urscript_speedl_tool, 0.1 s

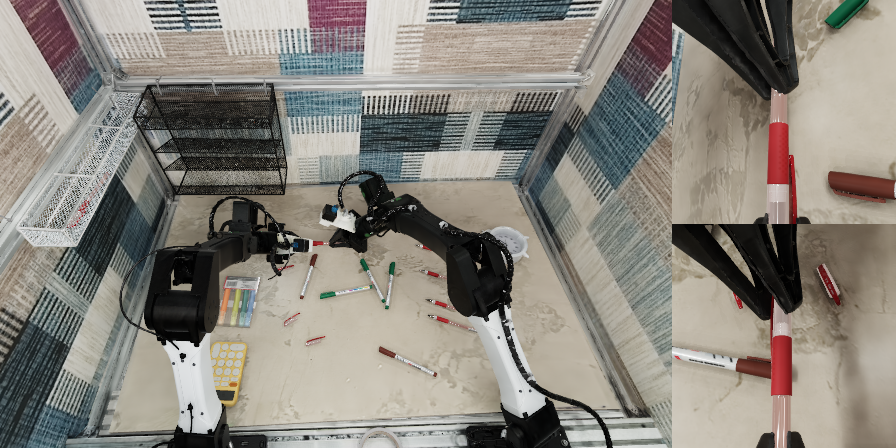R -15 804 587, -75 66 4, 5 0 100, 8. L -104 804 585, 74 55 38, -6 62 -78, 13. Camera 880, -1 78 63, 100 1 0

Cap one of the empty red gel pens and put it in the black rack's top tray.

speedl(in_tool([-0.001, -0.007, 0.003, -0.04, 0.01, -0.01]), a=5) # right
rq_move(255) # right
speedl(in_tool([0.003, 0.004, 0.006, -0.02, 0.01, 0.03]), a=5) # left
rq_move(255) # left
